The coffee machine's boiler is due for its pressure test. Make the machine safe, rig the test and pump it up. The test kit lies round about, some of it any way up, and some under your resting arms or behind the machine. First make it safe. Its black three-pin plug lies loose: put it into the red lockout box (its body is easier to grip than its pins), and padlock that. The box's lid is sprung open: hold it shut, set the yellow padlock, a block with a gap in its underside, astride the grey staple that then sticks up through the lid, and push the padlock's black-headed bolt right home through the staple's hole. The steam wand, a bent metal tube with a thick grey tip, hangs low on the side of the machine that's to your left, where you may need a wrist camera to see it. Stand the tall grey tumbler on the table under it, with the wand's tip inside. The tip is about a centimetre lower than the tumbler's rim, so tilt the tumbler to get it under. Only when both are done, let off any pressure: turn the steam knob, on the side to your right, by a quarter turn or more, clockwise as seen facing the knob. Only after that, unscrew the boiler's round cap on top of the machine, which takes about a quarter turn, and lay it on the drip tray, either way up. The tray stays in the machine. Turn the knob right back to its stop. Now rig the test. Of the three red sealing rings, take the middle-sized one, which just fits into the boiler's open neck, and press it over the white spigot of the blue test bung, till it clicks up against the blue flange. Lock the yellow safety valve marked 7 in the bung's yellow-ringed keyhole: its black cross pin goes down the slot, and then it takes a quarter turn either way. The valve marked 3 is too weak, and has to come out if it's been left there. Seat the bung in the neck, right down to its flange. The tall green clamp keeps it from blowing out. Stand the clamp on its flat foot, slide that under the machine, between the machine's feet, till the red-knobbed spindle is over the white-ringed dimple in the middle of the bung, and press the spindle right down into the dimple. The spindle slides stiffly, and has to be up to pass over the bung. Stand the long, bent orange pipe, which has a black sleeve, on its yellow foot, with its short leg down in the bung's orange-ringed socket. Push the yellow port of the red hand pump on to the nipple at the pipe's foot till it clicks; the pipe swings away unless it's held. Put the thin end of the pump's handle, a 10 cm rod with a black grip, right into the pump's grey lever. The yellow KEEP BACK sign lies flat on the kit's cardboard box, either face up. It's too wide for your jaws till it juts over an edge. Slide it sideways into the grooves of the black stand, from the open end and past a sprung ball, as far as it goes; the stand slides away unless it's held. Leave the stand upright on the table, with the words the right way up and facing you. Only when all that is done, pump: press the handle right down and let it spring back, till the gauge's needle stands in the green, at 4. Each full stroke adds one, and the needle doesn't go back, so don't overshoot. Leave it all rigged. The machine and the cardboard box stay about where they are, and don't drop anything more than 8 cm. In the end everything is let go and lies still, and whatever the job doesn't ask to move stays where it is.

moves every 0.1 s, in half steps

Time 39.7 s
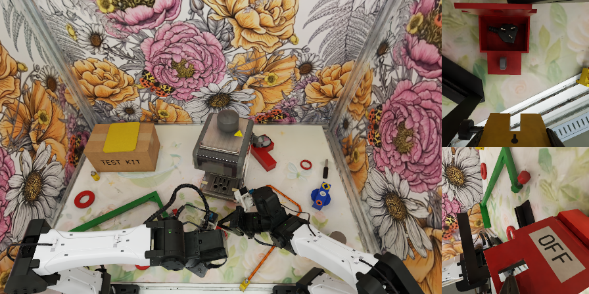C550 R498686327414549516549587495000 L487679302514596525589499454052

R485556452493470496500
R488562458494466497500
R494564466496462499500
R497558469499460501500
